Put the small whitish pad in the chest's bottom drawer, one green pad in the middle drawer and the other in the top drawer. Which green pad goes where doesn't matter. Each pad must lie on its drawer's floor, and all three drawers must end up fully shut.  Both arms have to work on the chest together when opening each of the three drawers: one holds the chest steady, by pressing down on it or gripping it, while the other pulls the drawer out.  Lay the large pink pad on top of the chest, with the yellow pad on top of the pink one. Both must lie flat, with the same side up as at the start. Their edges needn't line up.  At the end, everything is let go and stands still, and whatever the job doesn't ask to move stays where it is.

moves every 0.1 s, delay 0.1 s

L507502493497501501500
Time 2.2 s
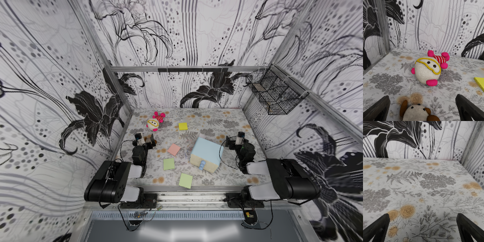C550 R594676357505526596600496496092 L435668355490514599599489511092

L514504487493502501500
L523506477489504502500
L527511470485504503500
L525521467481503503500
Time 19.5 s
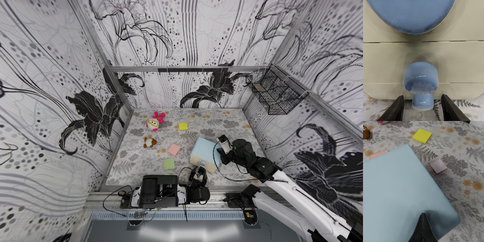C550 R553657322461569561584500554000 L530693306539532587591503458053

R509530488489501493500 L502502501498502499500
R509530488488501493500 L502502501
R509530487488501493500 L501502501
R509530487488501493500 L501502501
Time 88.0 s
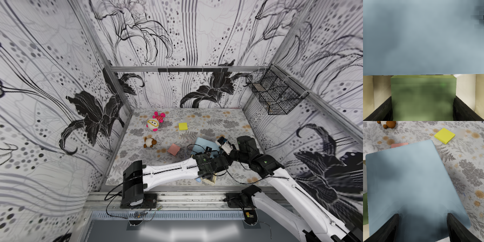C550 R552657319446570547566500575066 L527668299511595529591502458075

R505526489492499494500 L504508505
R505526489492499494500 L504505504
R506526489492499494500 L504502504
R506526489492499494500 L503501504
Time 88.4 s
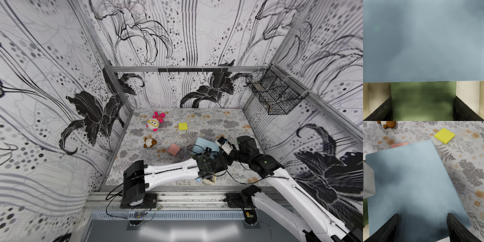C550 R552657319446570547566500575066 L527670299512595529591502458075

R505526489492499494500 L502501503
R505526489492499494500 L502501503
R505526489492499494500 L502501503
R506526489492499494500 L502500502
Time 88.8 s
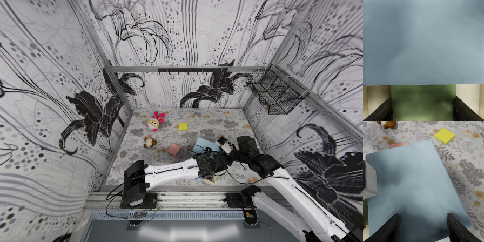C550 R552657319446570547566500575066 L528670299512595529591502459075

R506526489492499494500 L502499501
R505526489492499494500 L502498501
R505526489492499494500 L502497500
R506526489492499494500 L502498500
R506526489492499494500 L502497500
R505526489492499494500 L502497500
R505526489492499494500 L501498500
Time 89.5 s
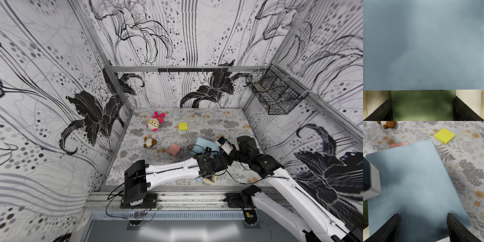C550 R552657319446570547566500575066 L528671300511595529591502459075

R506526489492499494500
R506526489492499494500
R505526489492499494500
R505526489492499494500 L500500500500500500517
R505526489492499494500 L500500500500500500517
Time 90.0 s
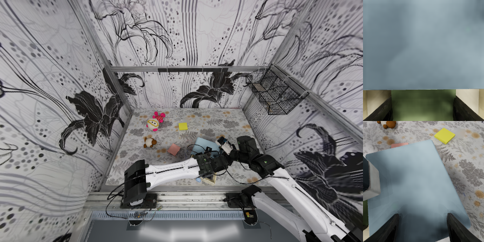C550 R552657319446570547566500575066 L528670300512595530591501459076

R506526489492499494500 L500500500500500500513
R506526489492499494500
R505526489492499494500
R505526489492499494500
R505526489492499494500 L499492499501500500500
R506526489492499494500 L499485498502500499500
R506526490492499494500 L497472496506500498500
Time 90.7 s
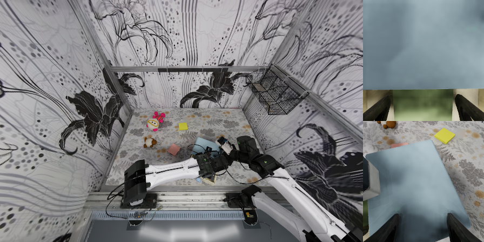C550 R552657319446570547566500575066 L528670300512595530591501459090

R505526489492499494500 L494462493510500496500
R505526489492499494500 L490457489517500494500
R505526489492499494500 L488453487522500491500
R506526489492499494500 L484463483525498490500
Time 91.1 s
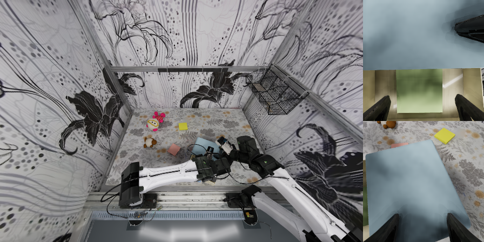C550 R552657319446570547566500575066 L529661297517591538591500458090

R505526489492499494500 L480477481526497490500
R505526489492499494500 L479489477527496490500
R506526489492499494500 L480491474528496488500
R506526489492499494500 L482498475526495486500
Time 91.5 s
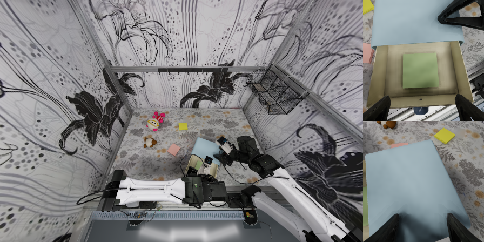C550 R552657319446570547566500575066 L524656287525579556589504455090

R505526489492499494500 L482505478523494486500
R505526489492499494500 L485506489518493488500
R505526489492499494500 L493513504514494489500
R506526489492499494500 L500522515512495490500
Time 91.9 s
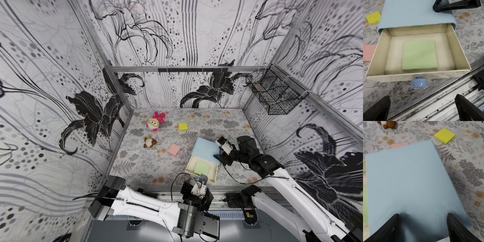C550 R552657319446570547566500575066 L519660277532564570590504456090

R506526490492499494500 L506521529510496494500
R506526490492499494500 L514512538507498495500
R505526489492499494500 L515500533506499496500
R505526489492499494500 L516497533505501498500
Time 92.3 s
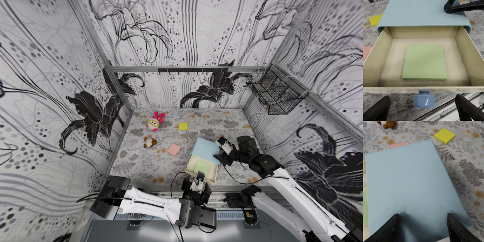C550 R552657319446570547566500575066 L521667285531558575592501461090

R505526489492499494500 L517498533504502500500
R505526489492499494500 L514501531503502501500
R505526489492499494500 L515503533503502502500
R506526489492499494500 L517504533502504502500
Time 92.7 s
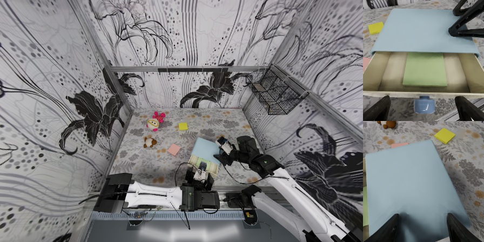C550 R552657319446570547566500575066 L526665296532555577593499462090

R506526489492499494500 L514504527501503502500
R506526489492499494500 L515501525501503501500
R505526489492499494500 L517499523501504501500
R505526489492499494500 L516497520501503499500
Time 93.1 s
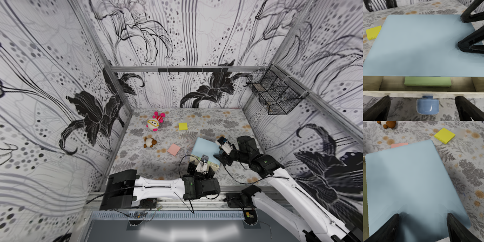C550 R552657319446570547566500575066 L529667305531556577592502462090

R505526489492499494500 L514497516501503499500
R505526489492499494500 L509496507501503499500
R505526489492499495500 L508495505
R505526489492499495500 L502492493501501497500
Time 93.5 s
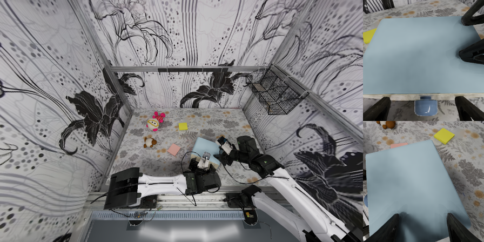C550 R552657320447570548566500575066 L531668308531557576591504460090

R505526488492499494500 L497488483501500497500
R505526488492499494500 L483491477499501498500
R505526489492499494500 L468493476497501500500
R505526488492499494500 L467494486
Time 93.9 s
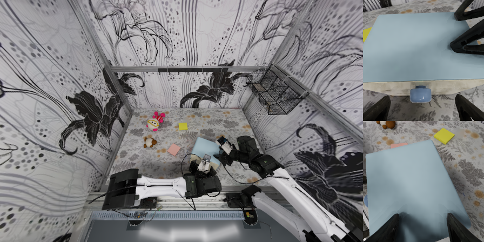C550 R552657320447570548567500575066 L530667304534558575591502458090

R505526489492499494500 L462504497496500503500
R505526488492499494500 L460515504494501505500
R505526489492499494500 L454522507492503507500
R505526489492499494500 L466514506494503505500
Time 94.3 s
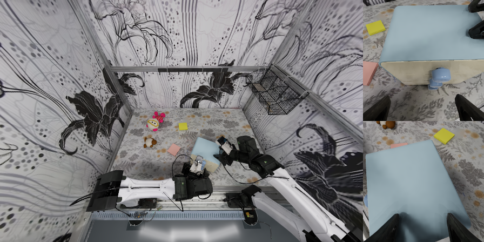C550 R552657320447570548567500575066 L519668303533561572591501458090

R505526488492499494500 L471513508493504504500
R505526488492499494500 L472516511492506505500
R505526489492499494500 L464521518491506506500
R505526489492499494500 L476514511493506504500
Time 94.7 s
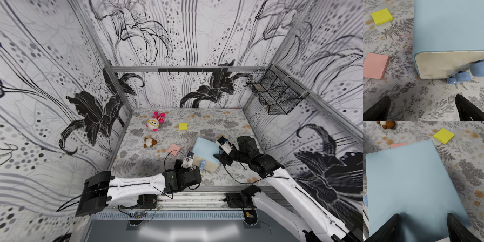C550 R552657320447570548567500575066 L508672308529568567591502458090

R505526489492499494500 L481512510493508503500
R505526488492499494500 L482513513493509503500
R505526488492499494500 L473518520492508503500
R505526489492499494500 L480513513494507502500
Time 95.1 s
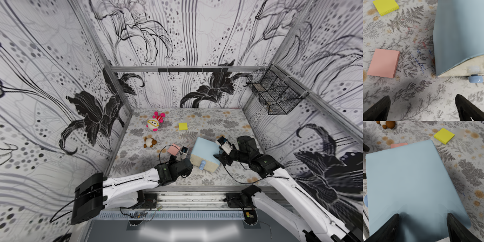C550 R552657320447570548567500575066 L499676315527575561590503457090

R505526489492499494500 L486512513494509502500
R505526489492499494500 L488511517494510501500
R505526488492499494500 L482515526493509502500
R505526489492499494500 L488513517495508502500
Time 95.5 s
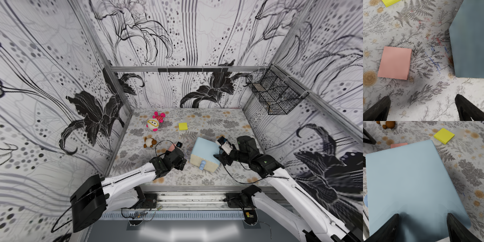C550 R552657320447570548567500575066 L490680322525580554590502456090

R505526489492499494500 L494513516495510502500
R505526489492499494500 L498508518496510500500
R505526488492499494500 L496507524496508500500
R505526488492499494500 L498503523498507499500
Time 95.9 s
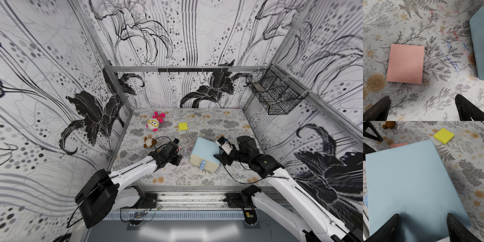C550 R552657320447570548567500575066 L484686328522586547588502453090

R505526488492499494500 L502500518499508499500
R505526489492499494500 L504498512500507498500
R505526489492499494500 L504498510501506498500
R505526488492499494500 L503499509500505498500
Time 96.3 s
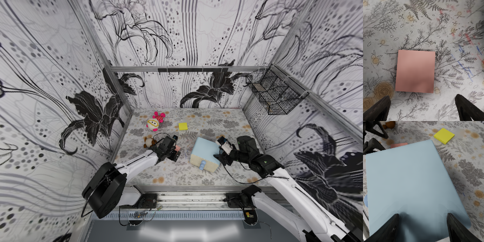C550 R552657320447570548567500575066 L482688334523587543587502450090

R505526488492499494500 L502499510500504499500
R505526488492499494500 L502499511500504499500
R505526489492499494500 L502499510501504499500
R505526489492499494500 L501500509500504499500
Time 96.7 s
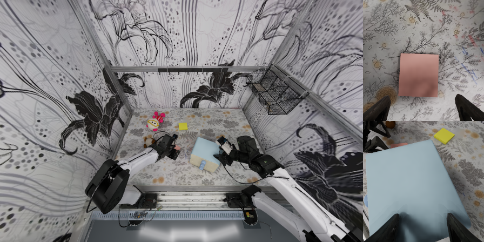C550 R552657320447570548567500575066 L481688337523588541586501449090

R505526489492499494500 L501500507500503499500
R505526488492499494500 L502498506501503499500
R505526489492499494500 L504497503501503499500
R505526489492499494500 L504497502501503498500
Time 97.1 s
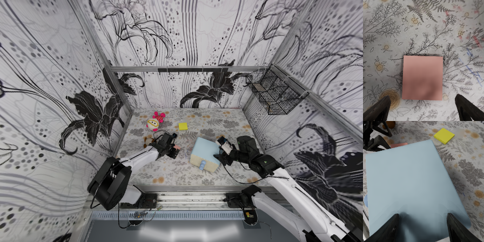C550 R552657320447570548567500575066 L481689338523588541586501448090

R505526489492499494500 L504497502501502498500
R505526489492499494500 L503498501
R505526488492499494500 L503498502
R505526488492499494500 L502498502
